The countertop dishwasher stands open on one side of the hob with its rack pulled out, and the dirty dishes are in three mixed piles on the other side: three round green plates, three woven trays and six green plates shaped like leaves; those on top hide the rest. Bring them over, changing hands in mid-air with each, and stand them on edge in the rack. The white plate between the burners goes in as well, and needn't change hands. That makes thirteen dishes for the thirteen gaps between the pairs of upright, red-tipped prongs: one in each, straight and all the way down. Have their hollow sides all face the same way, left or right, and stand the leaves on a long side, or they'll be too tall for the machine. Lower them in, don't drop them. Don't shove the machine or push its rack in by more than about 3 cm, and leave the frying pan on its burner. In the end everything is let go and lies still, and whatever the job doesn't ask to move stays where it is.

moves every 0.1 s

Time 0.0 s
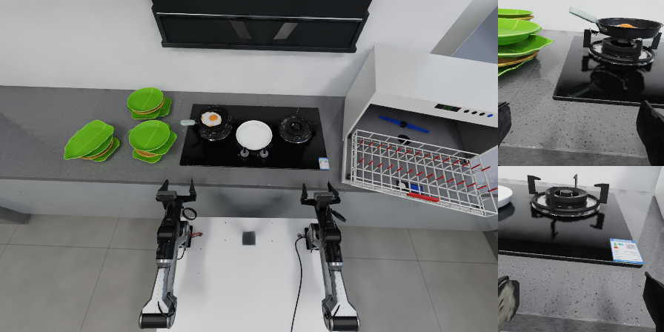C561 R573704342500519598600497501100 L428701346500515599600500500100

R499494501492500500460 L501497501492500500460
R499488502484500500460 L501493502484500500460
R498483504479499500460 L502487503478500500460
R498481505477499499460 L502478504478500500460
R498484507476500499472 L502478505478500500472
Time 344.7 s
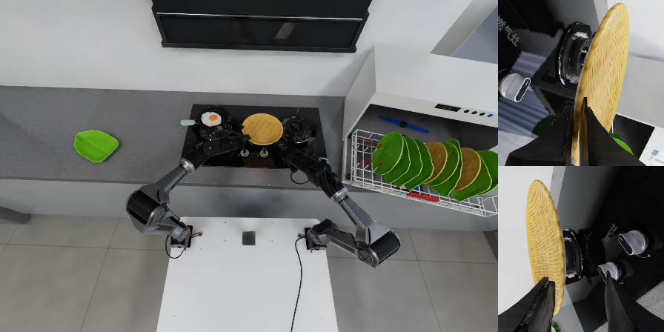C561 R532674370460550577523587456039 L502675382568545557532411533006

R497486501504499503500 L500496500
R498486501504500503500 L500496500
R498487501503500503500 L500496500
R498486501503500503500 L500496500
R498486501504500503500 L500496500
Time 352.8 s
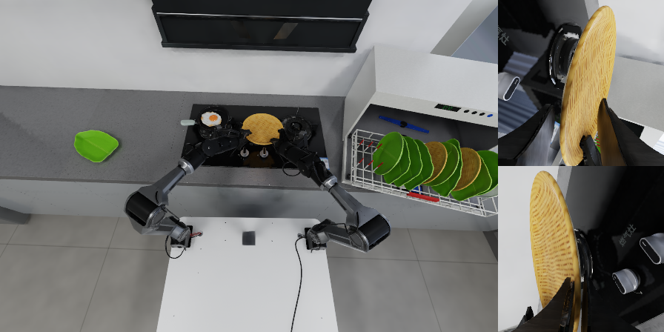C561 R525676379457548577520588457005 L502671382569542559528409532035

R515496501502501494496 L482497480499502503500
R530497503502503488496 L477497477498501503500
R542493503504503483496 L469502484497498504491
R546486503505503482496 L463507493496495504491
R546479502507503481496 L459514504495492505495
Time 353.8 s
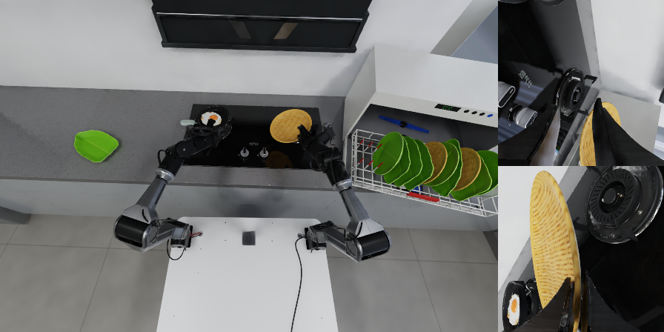C561 R556669381486556582552574458005 L474667384554545571524411538027

R542470495506503481496 L459523516493488504500
R542470493506503481496 L459523516493488504500
R542470492506503480496 L458525515492488504500
R542471491505503480496 L458526515492488503500
R541471489505504479496 L457527515491488503500
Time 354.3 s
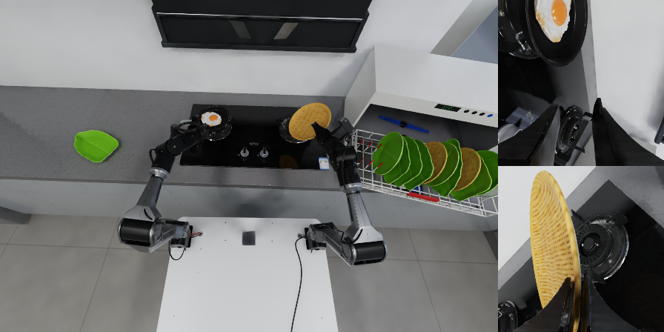C561 R572660378503554584568561459005 L457668390539548579519412544027

R541471488504504479496 L457528514491488503500
R541472486503505479496 L456529513491488502500
R542472485503505479496 L456527512491488502500
R542474483502506478496 L456527510491488502500
R541474482501506477496 L456527509491488502500
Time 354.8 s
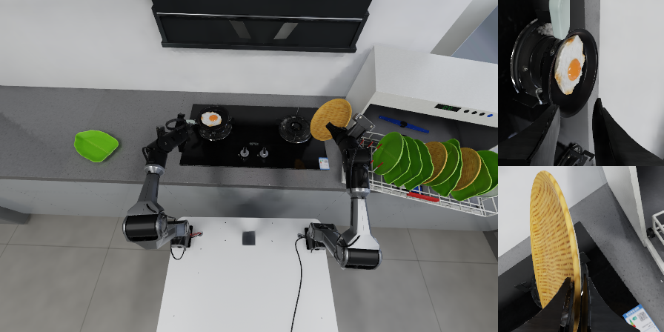C561 R588651373522549584580541456005 L439673395524552582512415551027

R541476480499506477496 L455525507492488501500
R542477479498507477496 L455524507492488501500
R542480477496507476496 L455523505493488501500
R541482476495507476496 L455523504493488501500
R541485475494508476496 L454522502493488500500
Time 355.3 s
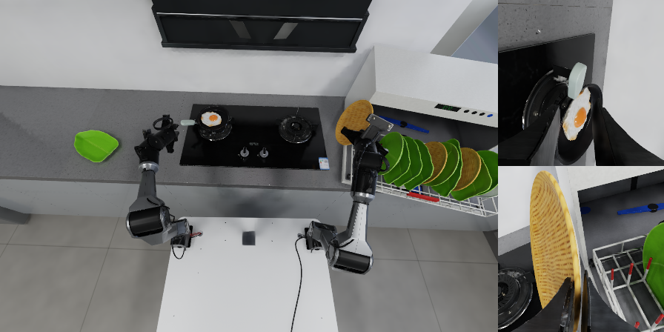C561 R604645365542545579584512448005 L422677397509556582503417556027

R541487475493508476496 L453522502493488500500
R542491475491508477496 L453521500493488500500
R542495475490508477496 L454522498493488500500
R543497480491507478496 L454522496493488500500
R543498485493506480496 L454522495493488499500
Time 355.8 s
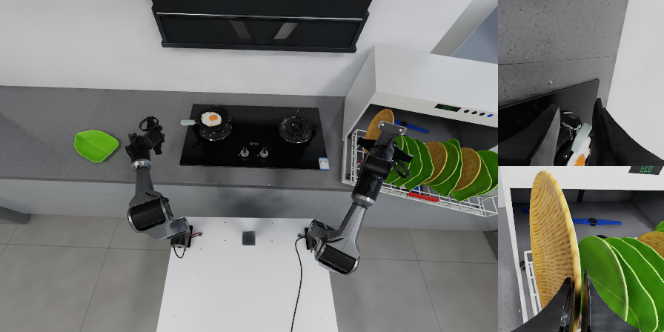C561 R622643354562541567577480440005 L403681396495560580493420560027

R529496492497504487496 L453521494494488499500
R514496498500501493496 L454521492494488499500
R505496501502500498496 L454521491494488500500
R502497503 L455520490494488500500
R502497502 L454520488495488499500
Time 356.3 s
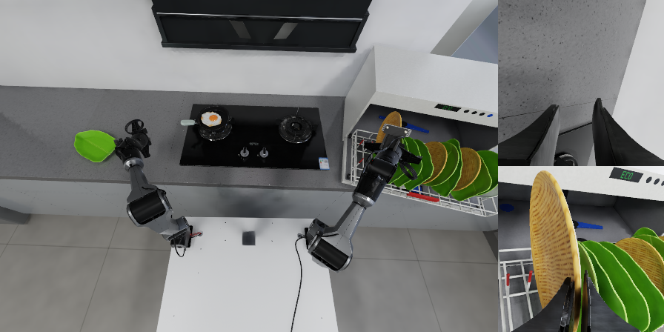C561 R627643352566538565575472440005 L386685393482563576483422561027

R502497502 L455520486495488499500
R502497502 L455520485495489499500
R502497503 L456520485495489499500
R502497503 L457520483495489499500
R502497503 L457520482495489499500
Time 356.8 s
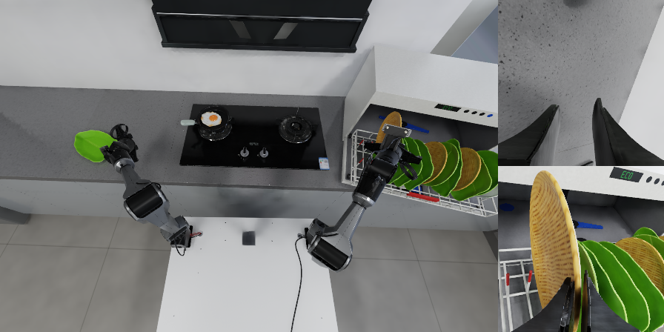C561 R627643352566538565575472440005 L368690388471565570472424559027

R502497503 L458520480495489499500
R502497503 L458520479495489499500
R502498502 L459520478495489499500
L460521477495489499500
L460521476496489498500
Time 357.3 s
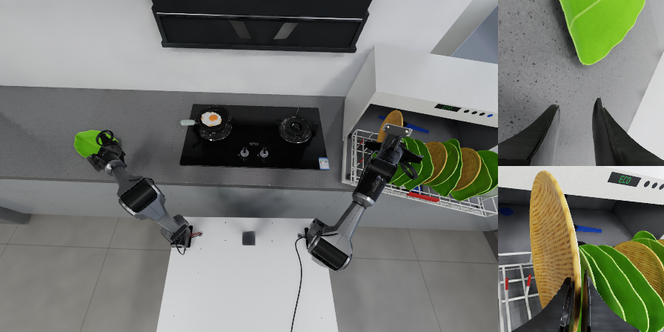C561 R627642352567536565574472439005 L352694381461568563462427556027

L461521476496490498500
L473517482496493499500
L477516484497494499500
L479516485497495499500
L477517484497494499500
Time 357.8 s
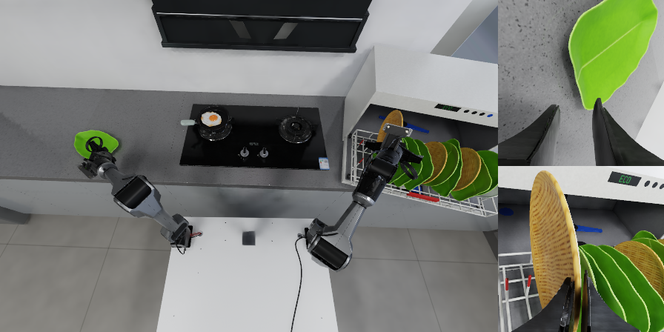C561 R627642353567536565574472439005 L341699374456569557456428553027

L483514488497496499500
L486514492497497499500
L488513494497498499500
L488514493497498499500
L489513493497498499500
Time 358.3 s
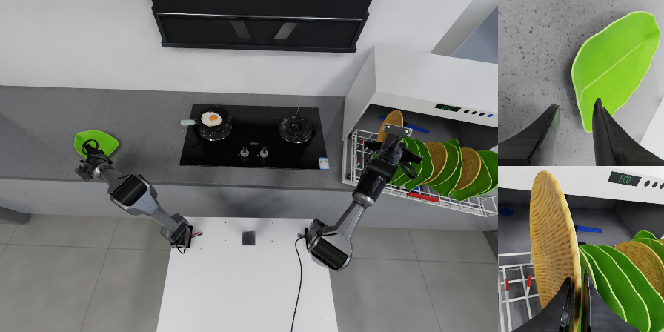C561 R627642353567536565574473439005 L336702373454570554453429552027

L490512493498498500500
L491512494
L492512494497499500500
L493512494497499499500
L495510495
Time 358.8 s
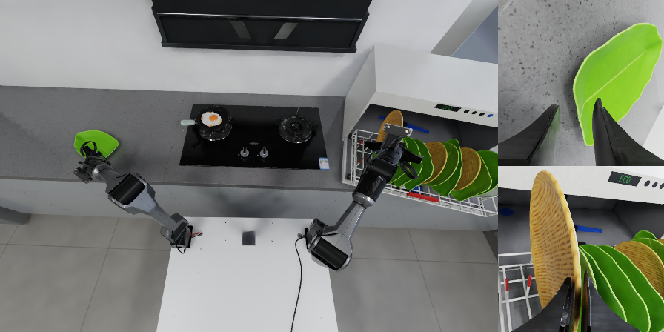C561 R627642353567536565574473439005 L333704372453570553452429551027

L497508495
L498507495
L498507495
L499506495
L499506495
L499506495
L499506495
L499506495
L499506496
L500505498
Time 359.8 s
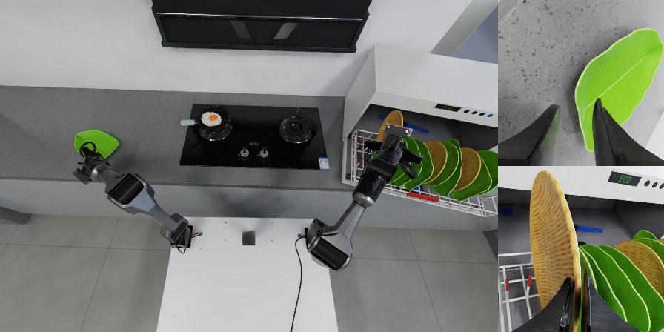C561 R627642353567536565574473439005 L332705371452570552452429551027

L501504498
L501504499
L501504499
L501504499
L501504499
L501504499
L501503499
L501502499
L501502499
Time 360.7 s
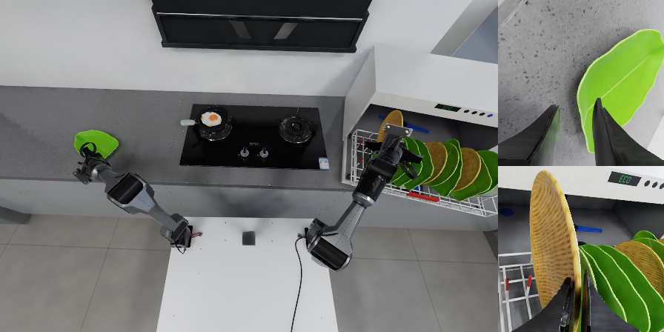C561 R627642353567536565574473439005 L332705371452571552452429552027

L501502499
L501502499
L501502499
L501502499
L501502499
L501502499
L501502500
L501501500
R504510500497500499496 L492506508500500500500
R509521500495500499496 L483511516501499501500
R509525501494500501496 L482511518
R507524503495499503496 L485507516
R505521503497499505496 L490503514
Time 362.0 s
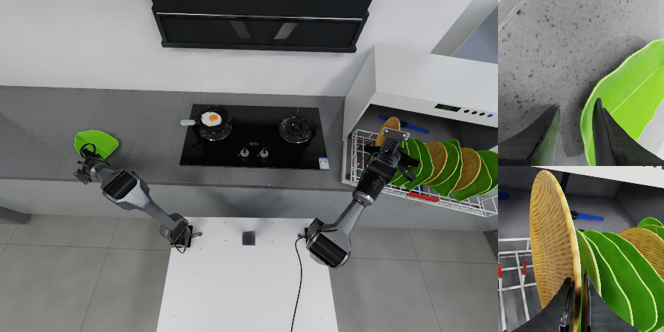C561 R630651353566541563575471440005 L327712374452572550450431552027

R504521503497499505496 L491501514
R504523504497499505496 L492500514
R504526504496499505496 L492500514502501502500
R505527504496499505496 L495497511502501503500
R506528504496499506496 L498494509501501503500
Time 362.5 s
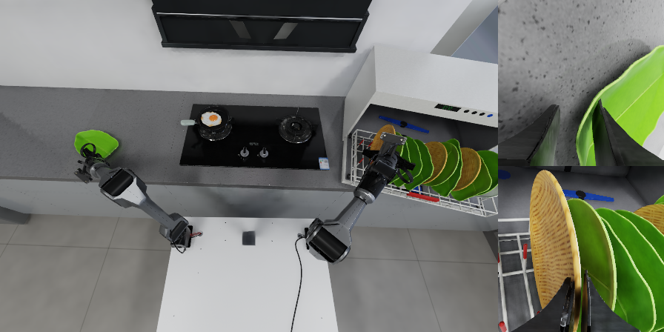C561 R633661354562550560577474442005 L324715376452572551450430551027

R506527504497499506496 L500494507
R506527503497499506496 L501493506
R503518502498499504496 L501493506501501501473
R500508501 L501493506501501501473
R499504501 L501495505501501501487
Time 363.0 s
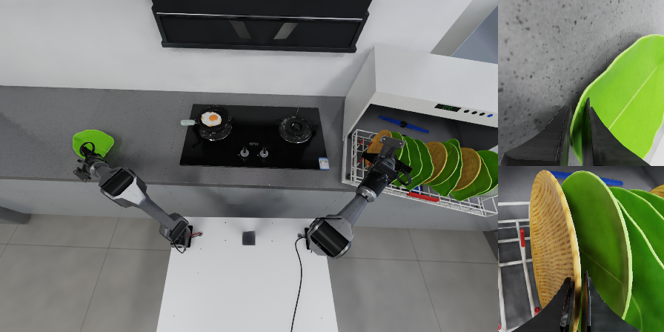C561 R635668354559554559578477442005 L322714377450570551451429550009

R499504501 L504500504500501499491
R499504501 L504500504500501499492
R499504501 L505500504500501499492
R499504501 L505494504
R499504500 L505488503
R499504500 L509480500503501502492
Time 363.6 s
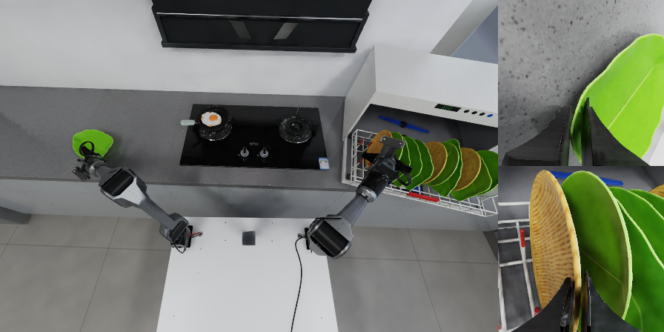C561 R635668354559554560579478442005 L322712377450570551452428550009

R499503501 L514474497505502504492
R499503501 L519467494508502507492
R499503500 L520466492509502508493
R499503500 L514472493507501507494
R499503500 L511474494507500507495
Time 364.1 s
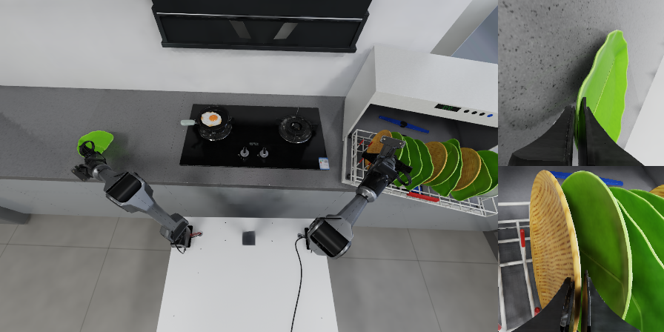C561 R635668354559554560579478442005 L328702375446561558458421544004

R499503501 L511478494506500506500
R499503501 L510475494507500507500
R499503500 L506475496506500506500
R499503500 L504476497505500506497
R499503500 L504478498505500505497
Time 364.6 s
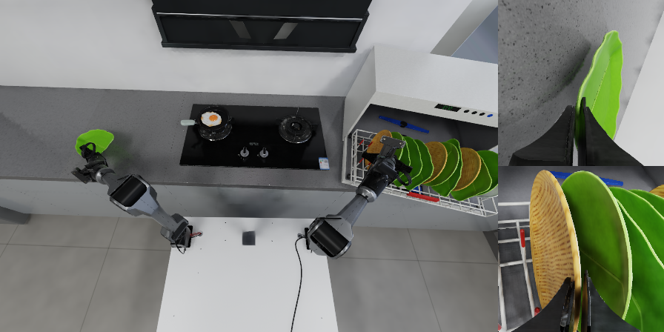C561 R635668354559554560579478442005 L330698373443555561463416540004

R499503500 L506480498504500504497
R499503500 L506481499504501504497
R499503500 L506481499505501504497
R499503500 L507481499505501504497
R499503500 L506483500504501503497
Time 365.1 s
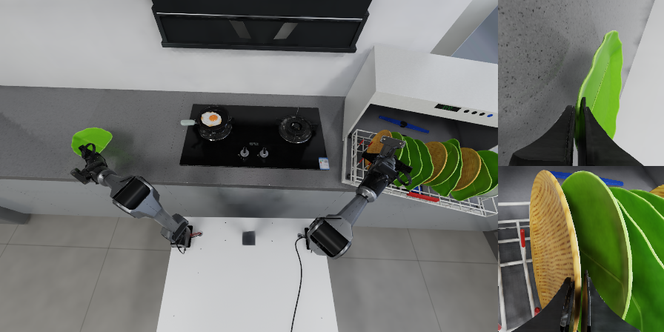C561 R635668354559554560579478442005 L331694371440550562466413537004

R499503500 L505485502503502502497
R499503500 L505488503503502501497
R499503500 L505489504503502501497
R499503500 L505489504503503501497
R499502500 L505490504503503501497
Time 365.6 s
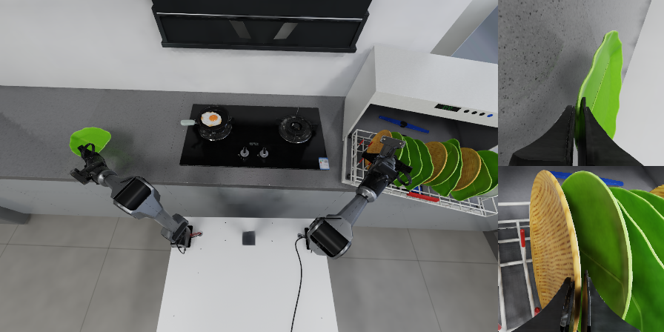C561 R635668354559554560579478442005 L331693371438549562466413536004

R499502500 L506490505502503501497
R499503500 L506490505502503500497
R499503500 L506490506503503500497
R499502500 L506489506503503500497
R499502500 L506489506503503501497
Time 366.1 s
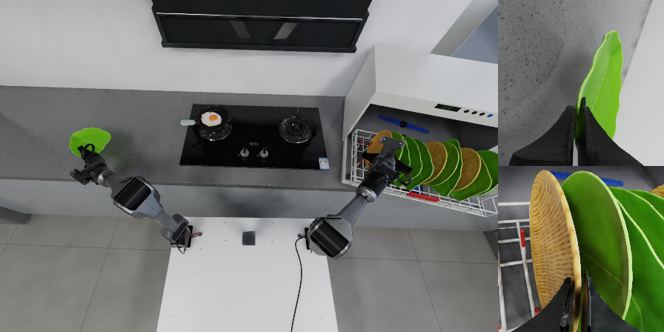C561 R635668354559554560579478442005 L331693371438550561466413536004

R499503500 L506489506503503501497
R499502500 L506489506503503501497
R499502500 L506489506503503501497
R499503500 L506489506503503500497
R499502500 L506490506502503500497
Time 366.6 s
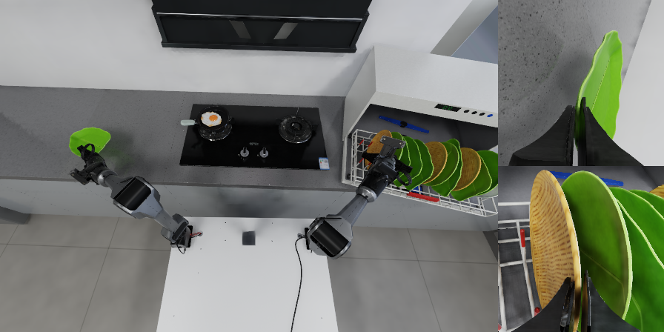C561 R635668354559554560579478442005 L331693371438549561466413536004

R499502500499500501526 L518485514503506501497
R499503500499500501526 L529479522504510502497
R500501499500500501518 L538475529504513503497
R501496497 L544476532504514503497
R496489492 L546478532504515502497
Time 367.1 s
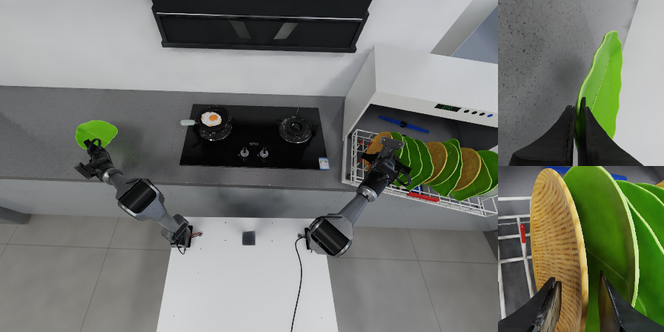C561 R635670354558556559579479443029 L340688377442546567472411537004

R490485487 L547480531504515501497
R483479481 L548480529504515501497
R479473476 L549481528503515500497
R471474481503499502511 L549482527503515500497
R464478488504498505511 L549483526503515500497
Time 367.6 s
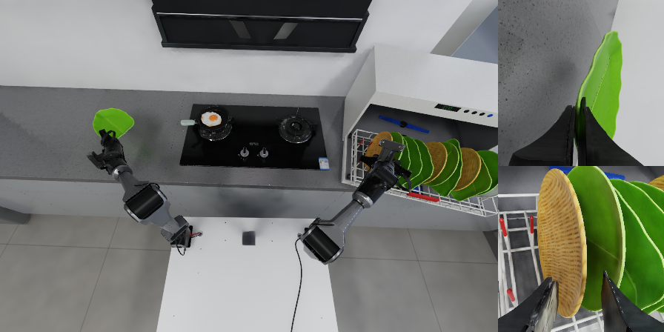C561 R628665349557557560580480443036 L356682386452543577481410539004

R459485500505497510506 L550484524503515500497
R457490508507498514500 L550485522503515500497
R459494511507499516500 L550486520503514499497
R461495512507499517500 L550486520503514499497
R462496512506499517500 L551487518503514499497
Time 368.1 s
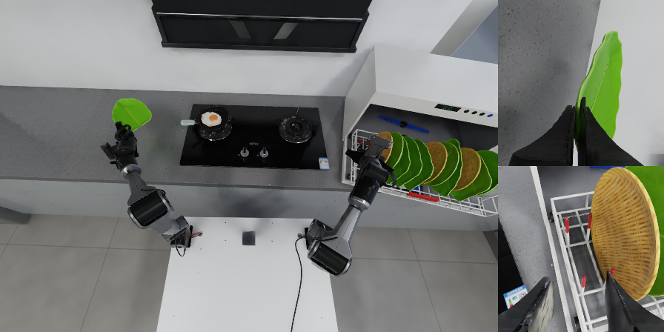C561 R611664354541561567584502447039 L373677393465540585488408539004

R461496512505499517500 L551488517502515499497
R461496512504500517500 L551489515502515499497
R462497512504501516500 L551489514502514499497
R463497510503501516500 L551489513502514498497
R464497510502501516500 L551489512502514498497
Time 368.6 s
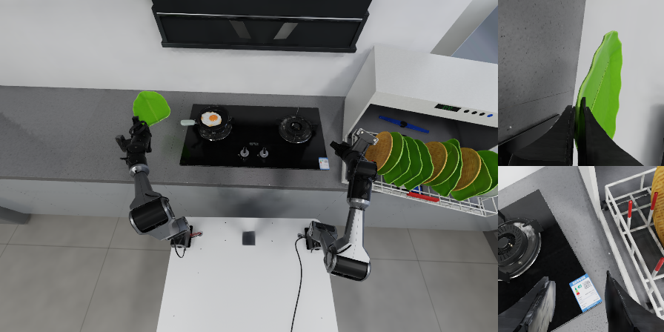C561 R593664361524563573582526450039 L392674398480538590495408538004

R464497508502501515500 L550490510502514498497
R464496507502501515500 L551490509502514498497
R464495506502502515500 L551491508501514498497
R465494505501502514500 L551492507501514498497
R465493503501502514500 L551492505501514498497
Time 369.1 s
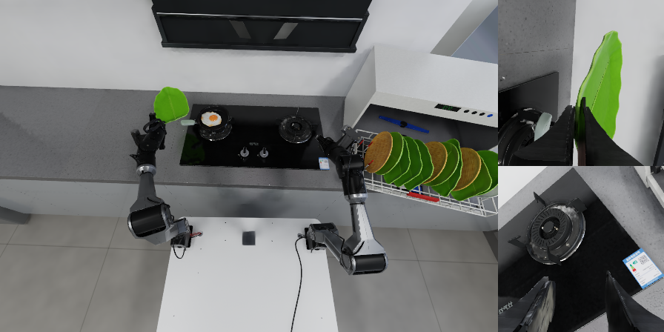C561 R575665366508566575574546452039 L411671401497538593501407538004

R465493501501502513500 L551490504501513498497
R465492500501502513500 L551490503501513497497
R466491499501502513500 L550490502501513497497
R467490498501501513500 L549489501502514498497
R467489497502501512500 L549488500502513498497
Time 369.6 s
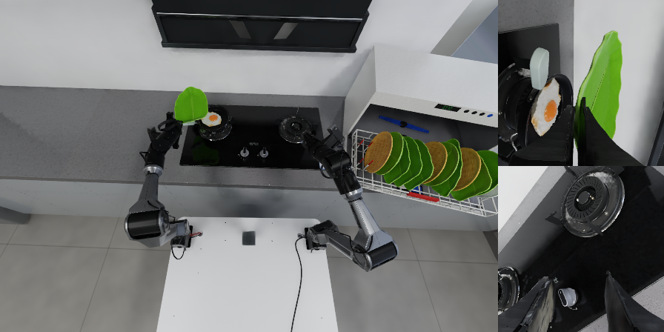C561 R557664366492566575563562452039 L430671401513539591506408538004

R466489496502501512500 L550487499502513498497
R466487496502501513500 L550487498502513497497
R467486497502501513500 L549487497502513497497
R466486497503500513500 L549488496502513498497
R468490502503500512500 L549488495501513497497
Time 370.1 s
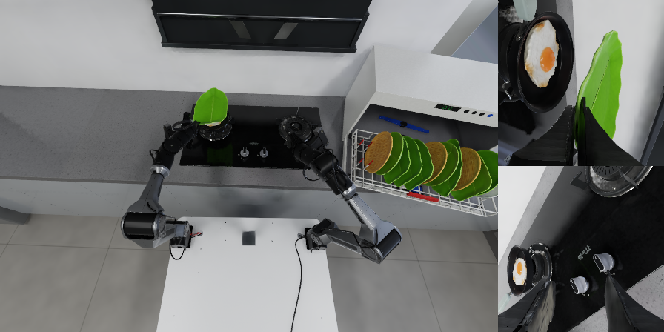C561 R539663364478564574550573452039 L449670399530538587511408537004

R469494508503500511500 L549489494501513497497
R483494508503501506500 L548490494501512497497
R495494506504502502500 L548491493500512498497
R504493503504502498500 L547493493500512498497
R507492502504501497500 L547495493499512498497
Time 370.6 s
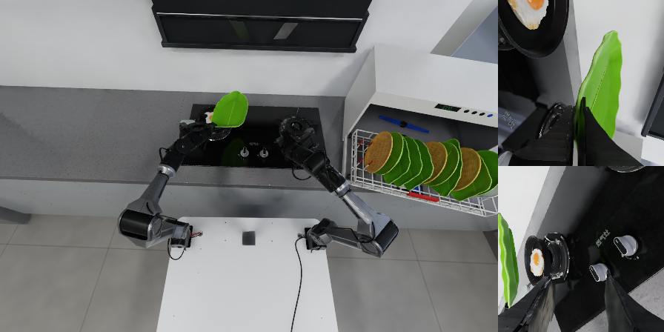C561 R531663366472561574542577452039 L468668394545538581516408535004

R507493502504501497500 L547497492499512498497
R507493502504501497500 L548497491498512498497
R507493502503501497500 L547498490498512498497
R508494502503501497500 L547498490499511498497
R508494501503501497500 L546499489499511498497
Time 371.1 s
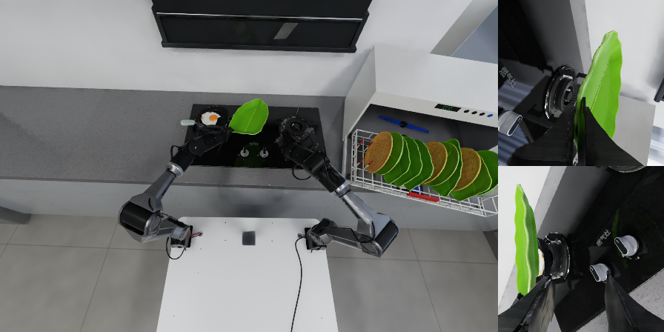C561 R531663366472561574542577453039 L486670388558541570521409536004

R507493501503501497500 L542498490499509498497
R507493501503501497500 L531496494500506498497
R507493501503501497500 L526495495500505498497
R507493501503501497500 L523494496501504498497
R507493501503501497500 L522494497501504498497
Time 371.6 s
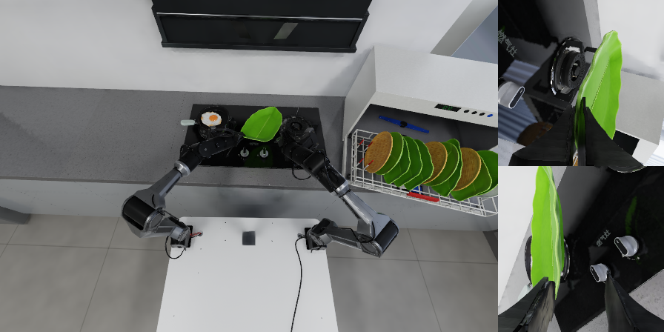C561 R531663367472561574542577453039 L497672383565543563525410536004

R507494501503501497500 L520493497501503498497
R506495500503501498500 L517493499501502498497
R505496500 L514492500502502498497
R503496499 L509494500501501498497
R503497499 L506497500
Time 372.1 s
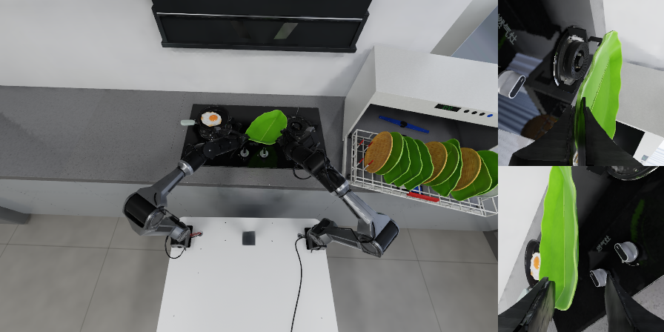C561 R533663367474560576544577454039 L501673382567544560527411536004

R503497499 L505499500500501499497
R503497499 L505501499
R503497499 L505500499
R503497499 L504500500
R503498499 L505499500
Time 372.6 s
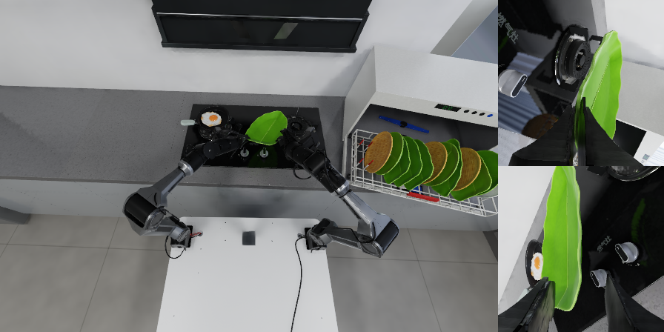C561 R533662367474560576544578454039 L501673381567545560527411536004

R502498499 L505498500
R502498499 L505498500
R502498499 L504498500
R502498499 L504498500
R502499499 L504498501
R502498499 L504497501
R502498499 L504497501
R502498499 L504497501
R502498499 L504497501
R502498499 L504497501
R497506504500502502500 L504497501
R493513508500503503500 L504497501
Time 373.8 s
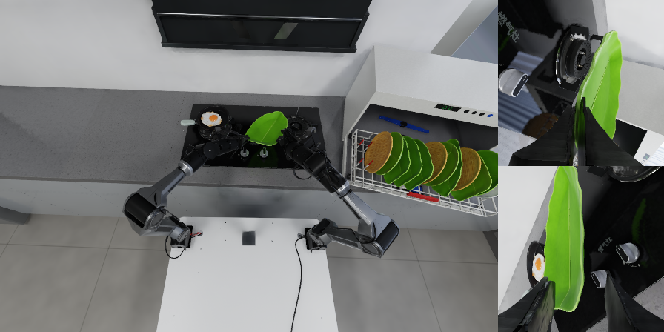C561 R533662367474559577542578454039 L502674381567545559527411537004

R491514509501503504500 L504497501
R490514511 L503496501
R491512512 L502496501
R492511512 L501496502
R494510511 L501496502
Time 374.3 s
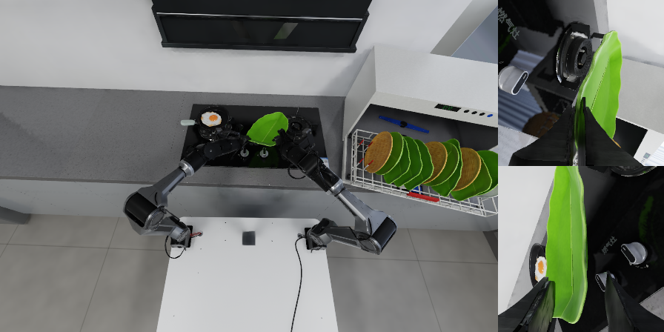C561 R530666371474557578539580454039 L502674381567545559527411537004

R496509511 L500496502
R497509510 L500496502
R496509510 L500495502
R496509509 L500496502
R497507508 L500496502
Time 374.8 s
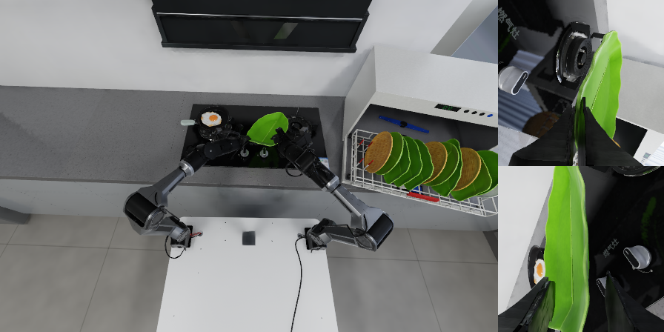C561 R529668374474557578539580454039 L502674381567545559527411537004

R499506505 L500496502
R500504503 L500496502
R500504502500499500461 L500496502
R500504502500499500461 L500496502
R499503502500499500475 L500496502
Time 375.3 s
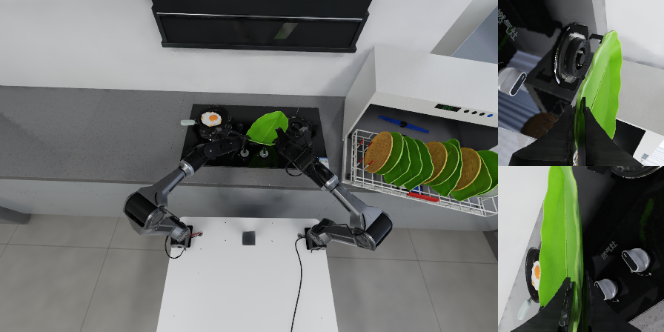C561 R529669375474558578539580454005 L502674381567544559526411537004

R498501501500499500495 L501497501
R498500501 L501497500
R498501501 L501497500
R498500501 L501497500
R498501501 L501497500
R498501501 L501497500
R498500501 L501497500
R498500501 L501497500
R497501501 L501497500
R498501501 L501497500
R498501501 L501497500
R498500501 L501498500
R497501501 L501498500
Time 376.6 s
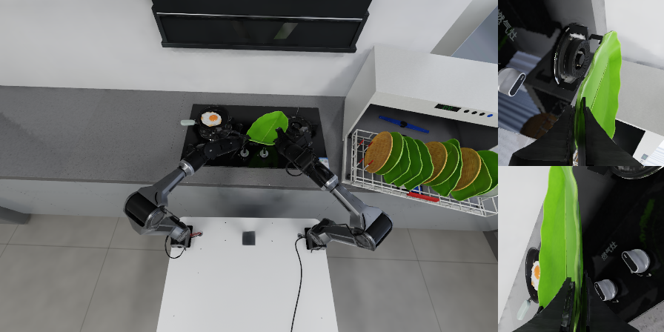C561 R529669375475557578540580454004 L502674381567544559526411537004

R497501501 L501498499
R497501501
R497501501
R497501501
R497501501 L500498499500500500533
R497501501 L500498499500500500533
R498500500 L499500499499500500523
R499498500 L498503500499500500505
R499498500 L498504499
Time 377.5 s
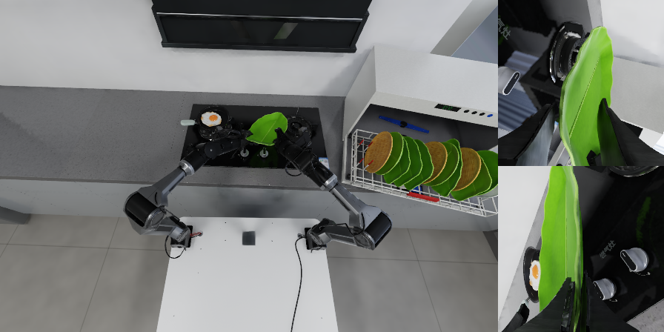C561 R529670375474558577540579453004 L503672381568543560526410535035

R499498500 L498505499
R499497500 L497505500
R499497500 L497505500
R500498500 L497505500
R500498500 L497505500
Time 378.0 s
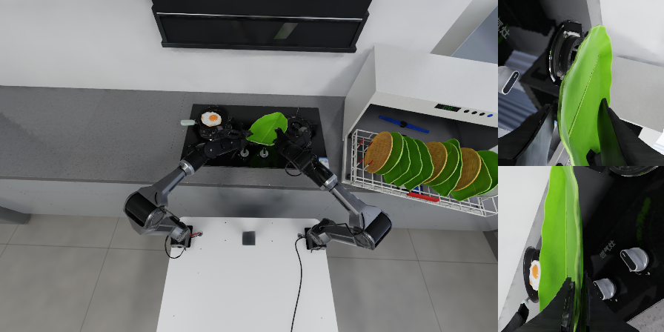C561 R529670375474558577540579453004 L503672381568543560526410535035

R499497500 L497505500
R499497500 L497505500
R500497500 L497505500
R500498500 L497505500
R499498500 L497505500
R499498500 L491501494
R499497500 L485498488
R513500506501500493497 L479494481
R527503512500499485497 L474494478497499501500
R540502511500498479497 L467493483498496501494
